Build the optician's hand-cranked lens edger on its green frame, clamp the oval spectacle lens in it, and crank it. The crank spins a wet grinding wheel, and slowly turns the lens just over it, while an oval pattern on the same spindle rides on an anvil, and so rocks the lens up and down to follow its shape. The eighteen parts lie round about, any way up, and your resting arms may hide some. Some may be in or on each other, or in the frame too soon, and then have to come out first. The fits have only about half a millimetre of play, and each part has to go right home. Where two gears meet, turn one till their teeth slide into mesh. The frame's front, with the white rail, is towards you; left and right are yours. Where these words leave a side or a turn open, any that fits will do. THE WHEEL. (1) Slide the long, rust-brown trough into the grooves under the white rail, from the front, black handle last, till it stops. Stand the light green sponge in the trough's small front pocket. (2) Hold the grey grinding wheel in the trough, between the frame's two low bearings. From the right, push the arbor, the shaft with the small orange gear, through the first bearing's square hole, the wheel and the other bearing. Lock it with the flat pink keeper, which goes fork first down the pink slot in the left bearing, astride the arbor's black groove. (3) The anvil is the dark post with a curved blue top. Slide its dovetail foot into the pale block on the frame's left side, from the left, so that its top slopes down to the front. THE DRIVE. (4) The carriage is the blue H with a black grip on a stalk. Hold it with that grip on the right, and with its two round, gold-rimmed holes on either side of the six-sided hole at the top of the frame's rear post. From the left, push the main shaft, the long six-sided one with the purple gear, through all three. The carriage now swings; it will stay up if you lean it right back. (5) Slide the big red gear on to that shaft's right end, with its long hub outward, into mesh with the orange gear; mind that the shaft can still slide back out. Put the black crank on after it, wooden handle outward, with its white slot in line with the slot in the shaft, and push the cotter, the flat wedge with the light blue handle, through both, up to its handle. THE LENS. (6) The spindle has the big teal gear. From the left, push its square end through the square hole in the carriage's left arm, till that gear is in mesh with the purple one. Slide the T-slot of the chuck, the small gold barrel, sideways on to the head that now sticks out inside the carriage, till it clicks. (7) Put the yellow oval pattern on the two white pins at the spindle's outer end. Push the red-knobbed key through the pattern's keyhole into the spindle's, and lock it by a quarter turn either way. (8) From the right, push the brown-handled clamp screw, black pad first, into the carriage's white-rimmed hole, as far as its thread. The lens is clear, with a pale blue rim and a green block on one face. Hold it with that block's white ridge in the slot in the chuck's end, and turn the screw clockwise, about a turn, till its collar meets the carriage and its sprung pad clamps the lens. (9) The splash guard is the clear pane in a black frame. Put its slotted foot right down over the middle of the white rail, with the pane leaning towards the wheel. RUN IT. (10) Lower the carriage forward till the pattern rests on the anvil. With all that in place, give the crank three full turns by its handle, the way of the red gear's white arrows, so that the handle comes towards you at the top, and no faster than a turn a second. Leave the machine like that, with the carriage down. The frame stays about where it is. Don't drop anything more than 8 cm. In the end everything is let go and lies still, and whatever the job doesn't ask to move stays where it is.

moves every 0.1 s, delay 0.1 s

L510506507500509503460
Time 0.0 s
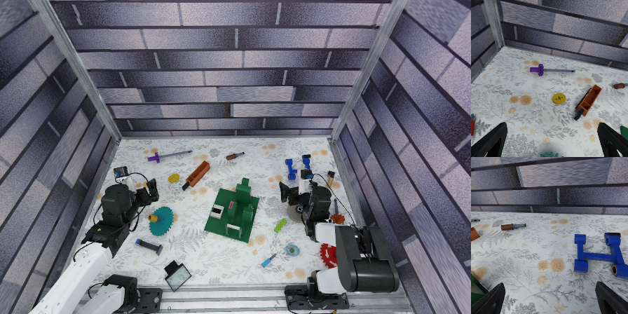C551 R558694380476529592597512522095 L420674366492542590598486515095

L521511514500517505460
L531528521497526509460
L535538526495530511480
L536547527493532512489
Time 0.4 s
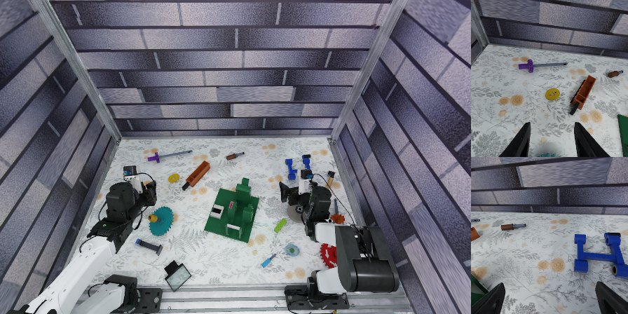C551 R558694380476529592597512522095 L427684370506549587600492497037

L536548527493533511500
L533543526494531510500
L531537526495529509500
L529525528498526507500
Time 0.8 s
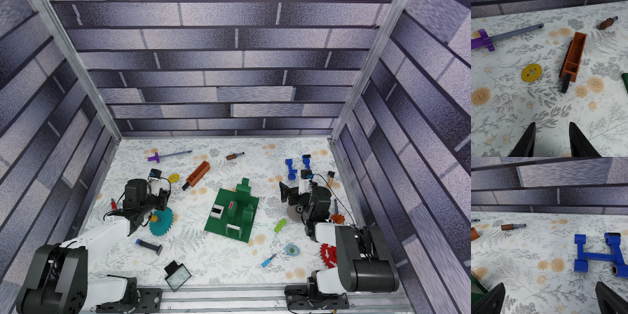C551 R558694380476529592597512522095 L436707375524566571595498469037

L527520527499524506500
L523517523499520504500
L520515519499517504500
L515511516499513502500
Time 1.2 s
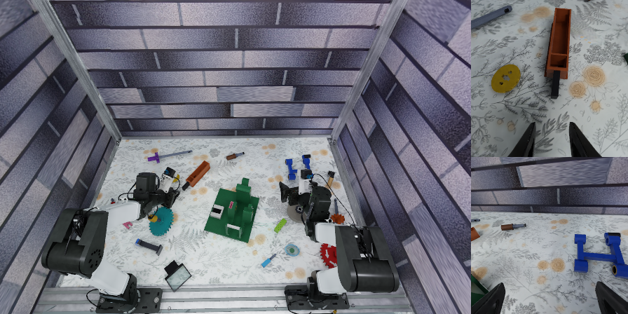C551 R558694380476529592597512522095 L441715382533571562588501452037

L513509514499510502500
L510504509500507501500
L508502504500505500500
L507500501500504499500
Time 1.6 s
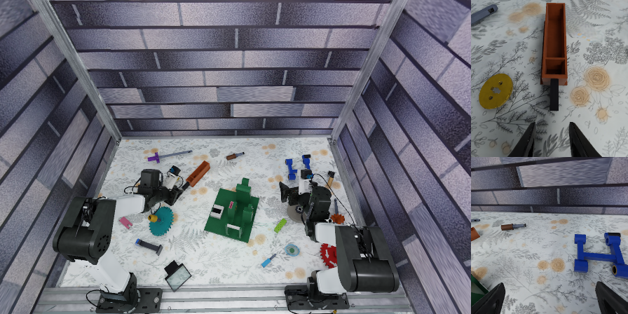C551 R558694380476529592597512522095 L443718385535573559585502447037

L506499502500503499500
L506499502
L506499502
L505500502
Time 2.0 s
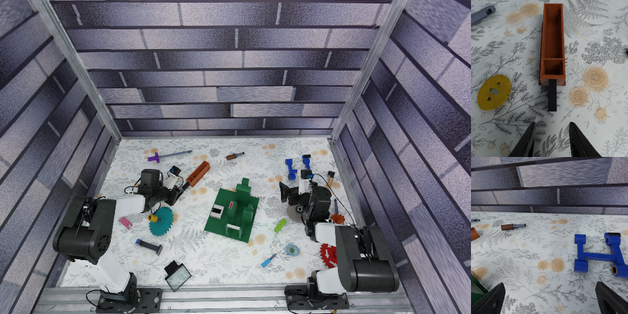C551 R558694380476529592597512522095 L444718385536572559584502446037

L504500501
hold
hold
hold
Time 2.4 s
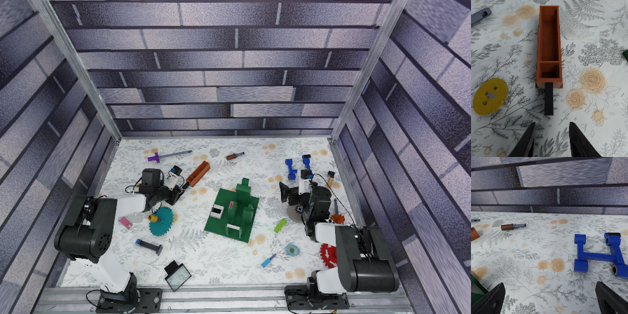C551 R558694380476529592597512522095 L445718385537572558583501445037

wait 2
L502503507501499500500
L504505514
L505508517
L505508518503498500500
L505507516503498500500
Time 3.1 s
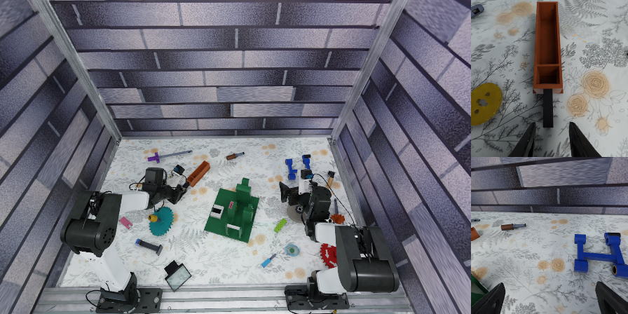C551 R558694380476529592597512522095 L447721388538573557583501444037

L505507515503497500500
L503506514503497500500
L502505513502497500500
L499502510502497500500
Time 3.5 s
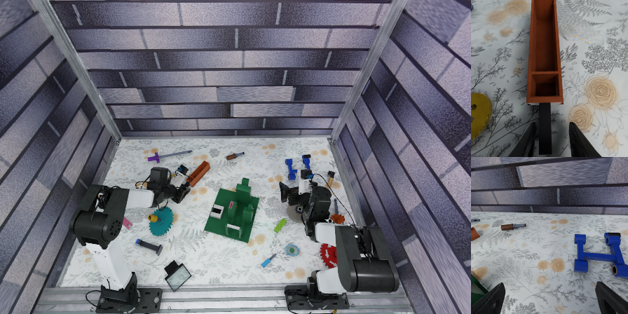C551 R558694380476529592597512522095 L449725390539573556582501443037

L498499508502497500500
L497497506503497500500
L497497505502497500500
L497498505502497500500
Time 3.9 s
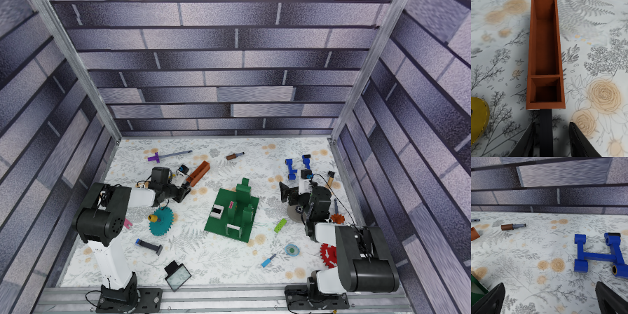C551 R558694380476529592597512522095 L450725391539573556582501443037

L497498504502497500500
L497499504502497500464
L498499503501498500464
L498501501500498500485
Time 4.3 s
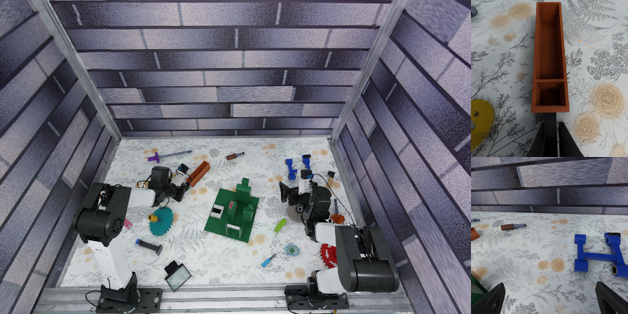C551 R558694380476529592597512522095 L449724393538572559583502445010

L499501499500499500491
L499501500500500500491
L499501500500500501491
hold
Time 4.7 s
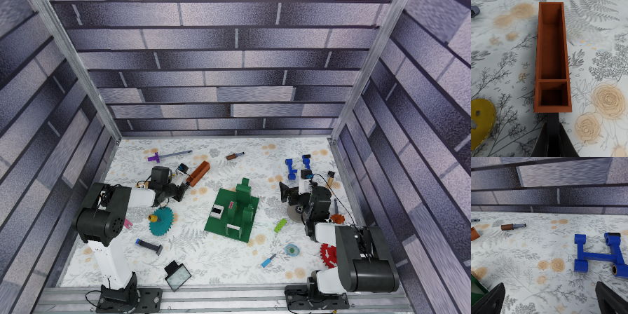C551 R558694380476529592597512522095 L449724393537572559584501445010

hold
L499495496498500501491
L499489494496500501491
L499482494497500501491
L499474495
L500470498500500500491
L502467503503501499491
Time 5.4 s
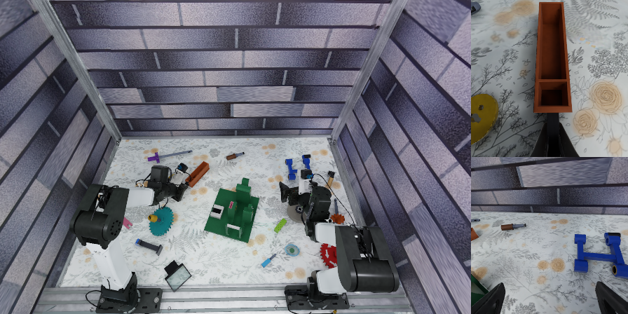C551 R558694380476529592597512522095 L448723391535575556584500446010

L503470506505501499491
L504471507506501498491
L504473508506501498491
L504473508506502498491
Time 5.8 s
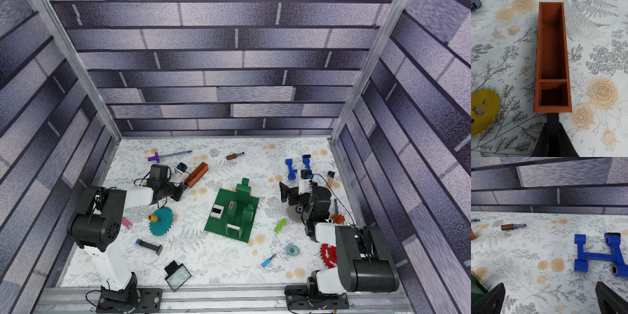C551 R558694380476529592597512522095 L448722390535576555584500446010

L505473509506502498491
L505472509507502498491
L504475509506502498491
L504484505504501498491
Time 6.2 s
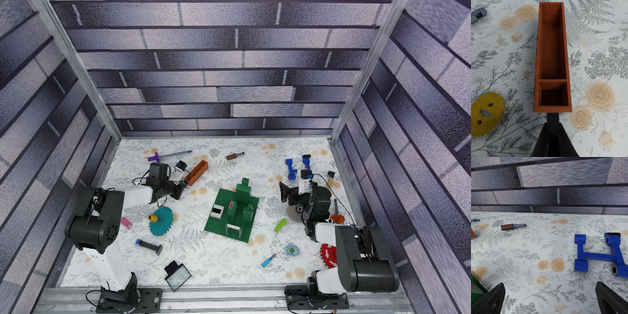C551 R558694380476529592597512522095 L448717392535574558584502446010

L503494502
L502502498
L502504497
L501503498
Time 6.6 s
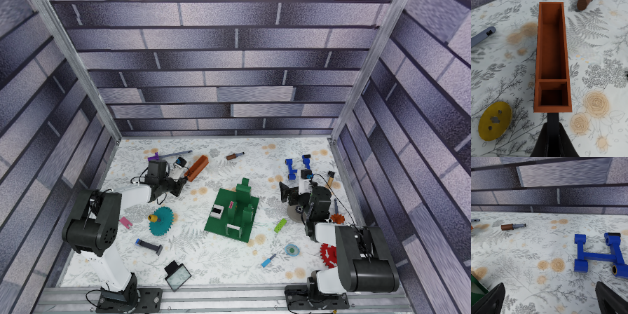C551 R558694380476529592597512522095 L449714393536572559584502446010

L501503498
L500503498
L500503499
L500503499
L500503499
L500503499
L500503499
L500503499
L500503499
L500503499
L499503499
L499503499
L499503499
L499492497
L499480494498500500491
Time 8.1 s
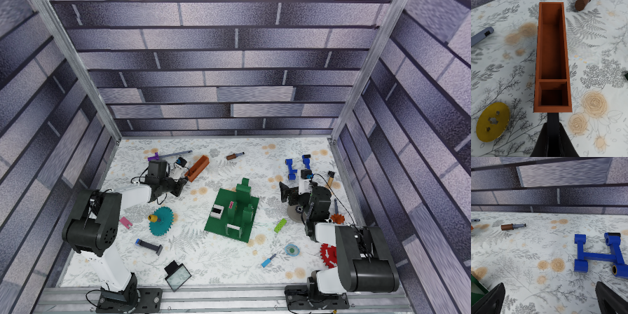C551 R558694380476529592597512522095 L449714393537572558584502445010

L504474477498495501491
L509465464501489500491
L516464450503487500491
L516475442501486501491
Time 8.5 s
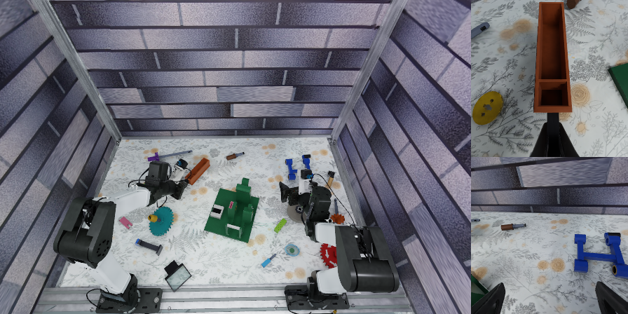C551 R558694380476529592597512522095 L454707382535573559585501448010

L511485441499485502491
L506491441498483503491
L504490442499482503491
L503488443500481503491
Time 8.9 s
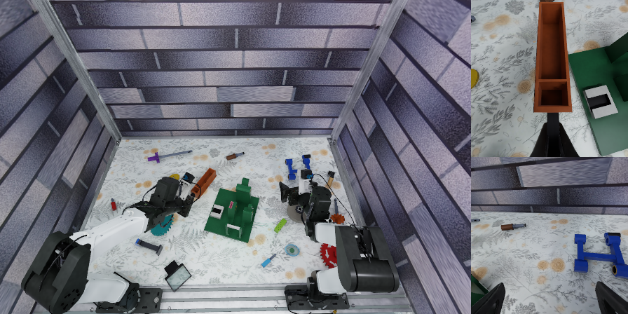C551 R558694380476529592597512522095 L463702360532574559588501452010

L502486445501480502491
L500487446502479503491
L498488447503478503491
L497487449504478503491
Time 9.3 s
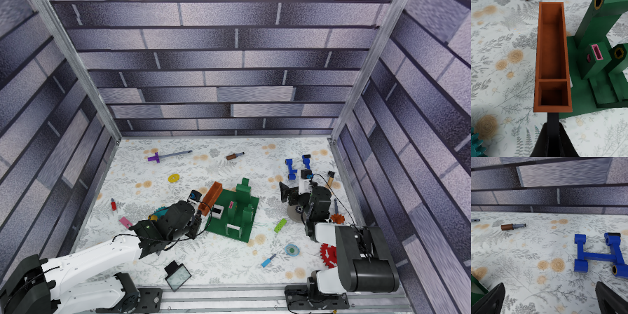C551 R558694380476529592597512522095 L472698339529575560590500456010

L498482452505478502491
L501473456507478500491
L505471458508479499491
L504474458508480500491
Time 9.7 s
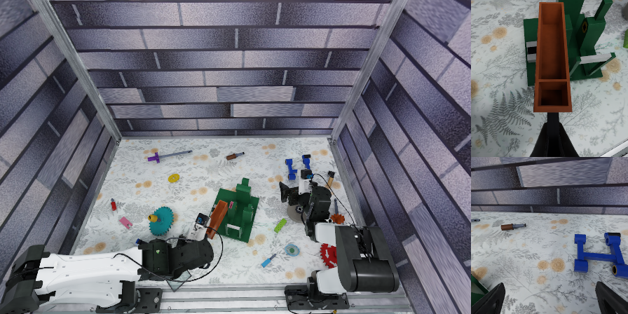C551 R558694380476529592597512522095 L481694317525576560593500462010

L508480456508482499491
L513484455508483498491
L516504463509488498491
L517521471510493498491
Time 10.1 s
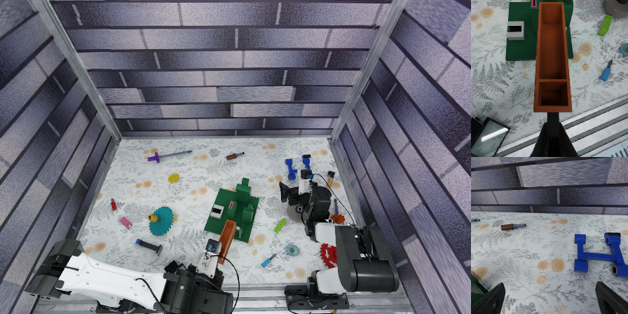C551 R558694380476529592597512522095 L492693296523577559595496469010

L507537490510494498491
L504543502510495497491
L498542512510496497491
L495539515511497499491
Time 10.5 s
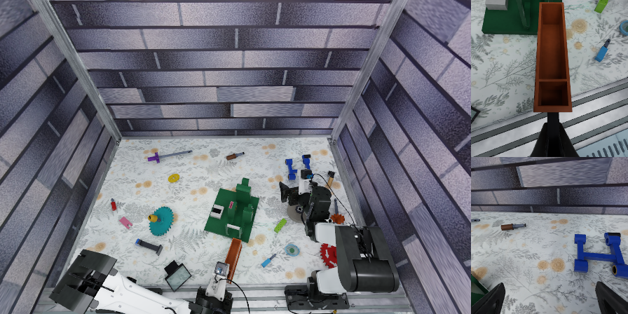C551 R558694380476529592597512522095 L494710290521578559596496471010

L495530516512498500491
L495524516512498501491
L493512522512499503491
L491504527513499504491
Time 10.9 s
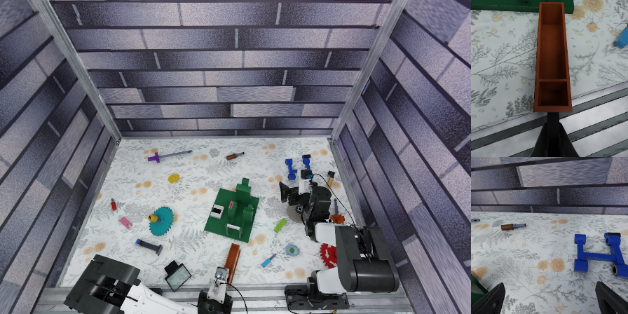C551 R558694380476529592597512522095 L494721290521577560596496472010

L490497525512499505491
L489496522512499506491
L488495518511499506491
L487495517511500506491
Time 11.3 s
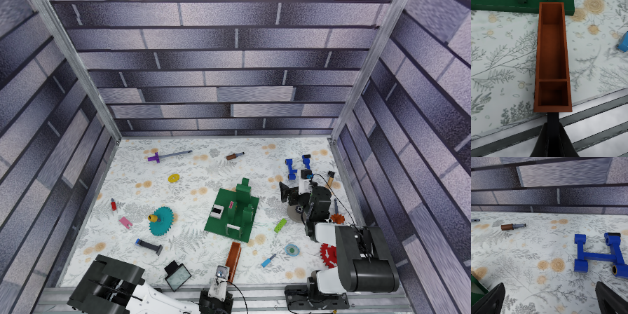C551 R558694380476529592597512522095 L495722291522577561596495472010

L487495517511500507491
L487496517511500507491
L488495516511499506491
L489495514510499505491
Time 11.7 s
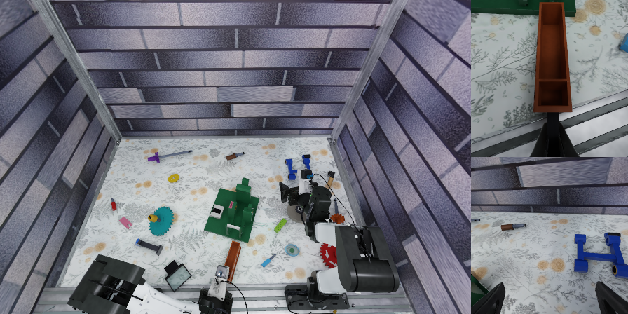C551 R558694380476529592597512522095 L493722293520575563596498472010

L492495511508499503491
L496496507505500501491
L499497504
hold
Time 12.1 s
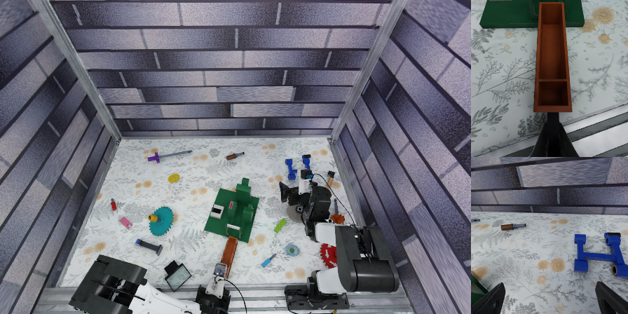C551 R558694380476529592597512522095 L491721296517571568596504473010

L501499499
hold
L501500498
L501500499
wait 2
L502500499
L502499499
L502499498
L502499499
L502499499
L502499499
L501499499
hold
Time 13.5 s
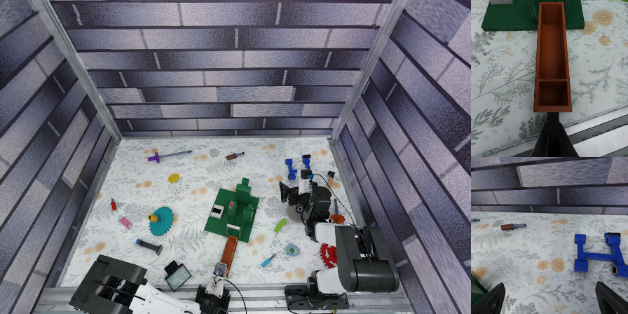C551 R558694380476529592597512522095 L491721296517571568596503472010

L502500501
L504501504
L502502506
L500503508
L499503505
L499502503
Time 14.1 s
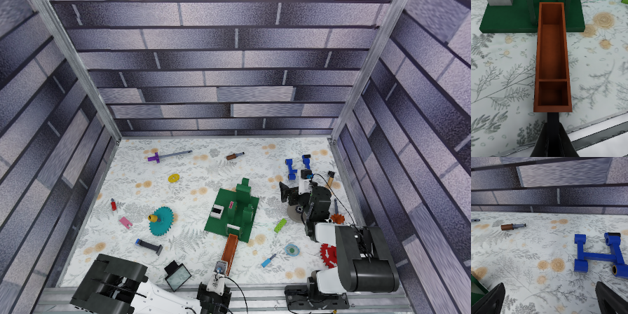C551 R558694380476529592597512522095 L491721298517571568596503473010

hold
hold
hold
hold
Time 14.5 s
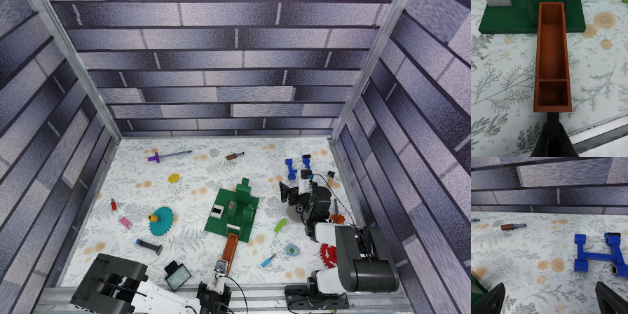C551 R558694380476529592597512522095 L492721299518571568596503472010

hold
hold
hold
hold
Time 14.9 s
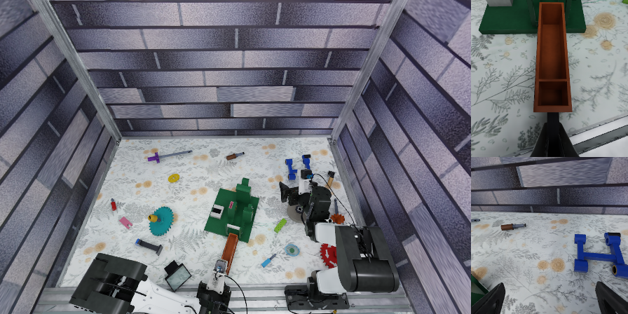C551 R558694380476529592597512522095 L492721299518571568596503472010

L500502501
L500503502
L500503502
L500502501
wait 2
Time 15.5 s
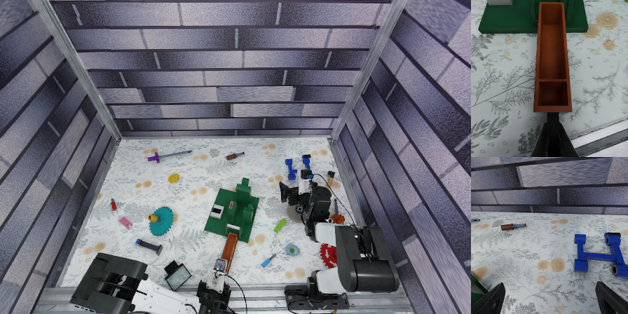C551 R558694380476529592597512522095 L491722299517571568596503472010

hold
L500501499500499499491
L499502500
hold
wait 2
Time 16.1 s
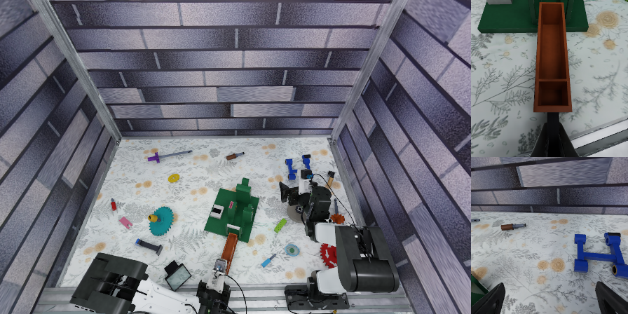C551 R558694380476529592597512522095 L491722299518571568596503472010

hold
L501500500
L501500501499500499491
hold
hold
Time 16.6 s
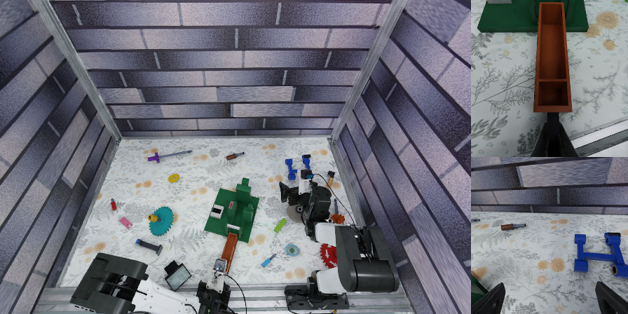C551 R558694380476529592597512522095 L492722299518571568596501473010

hold
L500500501
hold
L500500501
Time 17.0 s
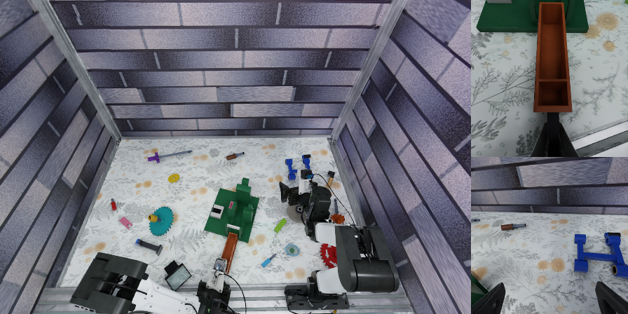C551 R558694380476529592597512522095 L492722300518571568596501473010

L500500501
hold
hold
L500500500
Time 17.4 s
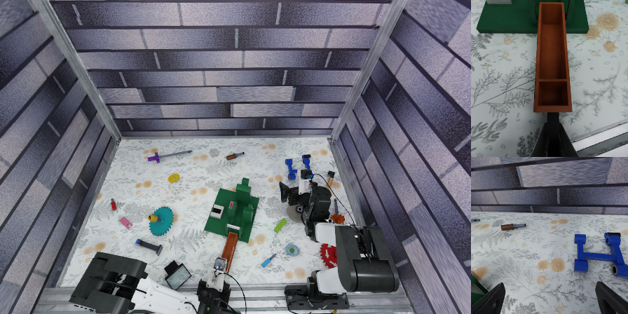C551 R558694380476529592597512522095 L492722300518571568596501473010

L501500502
L501500503
L501500502
hold
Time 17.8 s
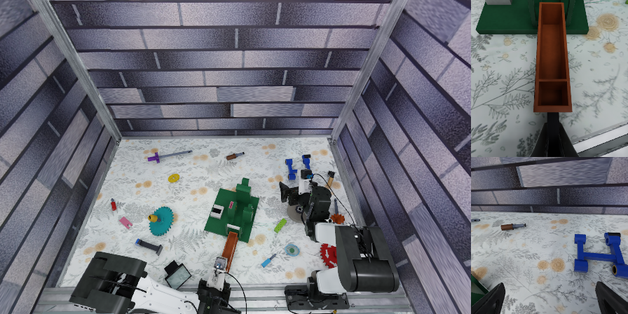C551 R558694380476529592597512522095 L492722301518572567596501473010

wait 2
L502500502
L503500505
L504500507
L504500508500501499491
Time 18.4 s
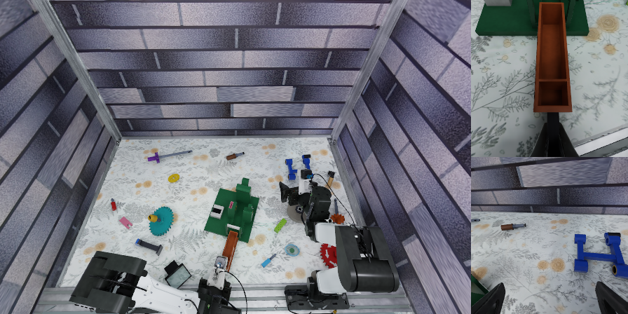C551 R558694380476529592597512522095 L492722302518572567596501473010

L504501508
L504501508
L505500508
L505500508
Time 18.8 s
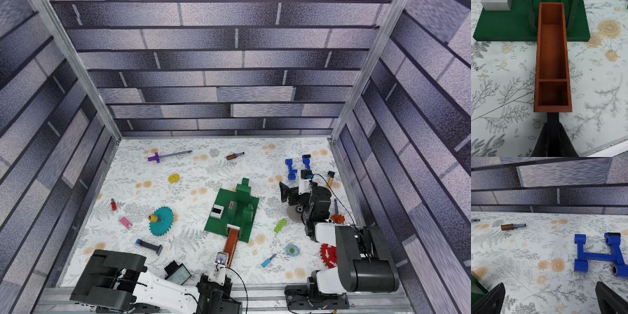C551 R558694380476529592597512522095 L493722305519571567596501473010

L505500508
L504500508
L503500505
L503500505
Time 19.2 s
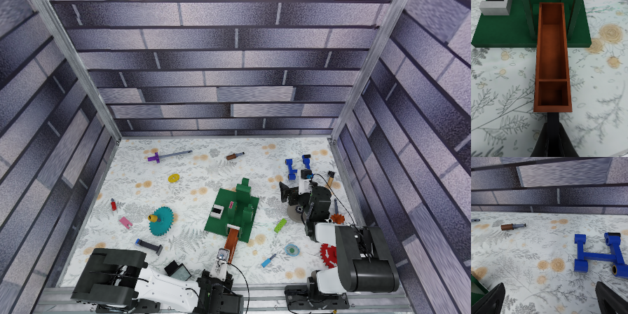C551 R558694380476529592597512522095 L494722308518572567596501472010

L504501506
L504501505
L504501505
L504501505
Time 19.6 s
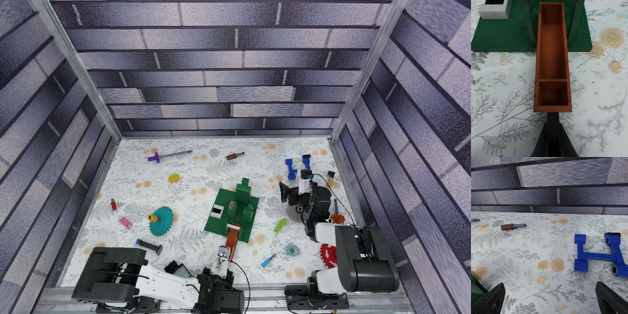C551 R558694380476529592597512522095 L494722309518572567596501472010

L504501507
L504501508
L504501506
L504501505
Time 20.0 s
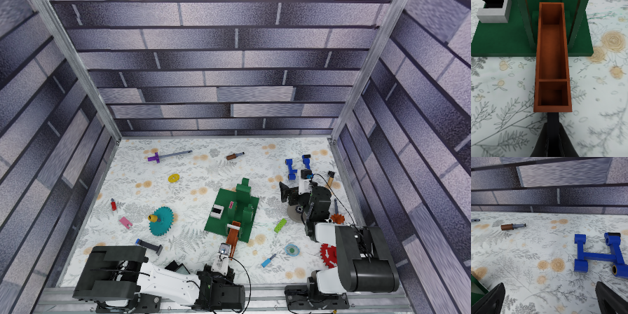C551 R558694380476529592597512522095 L495722312518572567596501472010

L504501506
L504501505
L504501506
L504501506
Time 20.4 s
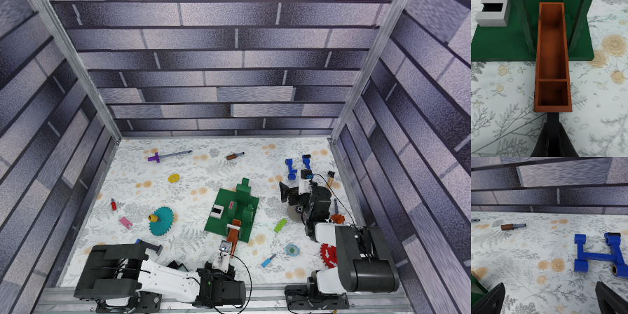C551 R558694380476529592597512522095 L495722313519572567596501472010

L504501505
L504501507
L505501507
L505501509
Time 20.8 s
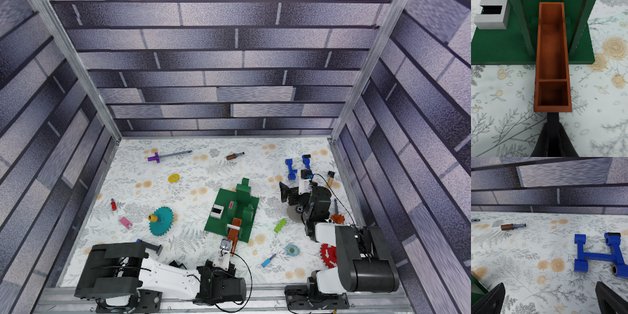C551 R558694380476529592597512522095 L496722315519572567596501472010

L506501510
L505501507
L505501507
L506501508
